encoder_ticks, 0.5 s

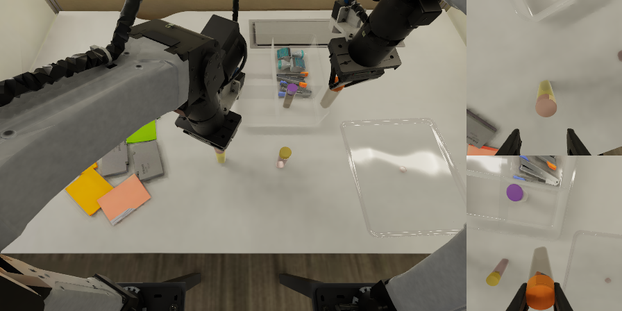R joints 7 111 109 -78 -1 -2, 398 -178 188, 17 3 -99, 17 -99 -1, 25. L joints -28 100 80 -61 0 0, 313 66 120, 14 -8 -99, -47 -88 0, 43. Camera 82 27 541, 41 1 -91, 0 -100 -1
2130,3307,3285,1158,2041,2022,25,1732,3185,2953,1357,2051,2050,43

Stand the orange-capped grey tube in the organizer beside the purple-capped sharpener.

2124,3566,3663,1055,2036,1981,15,1732,3185,2953,1357,2051,2050,44
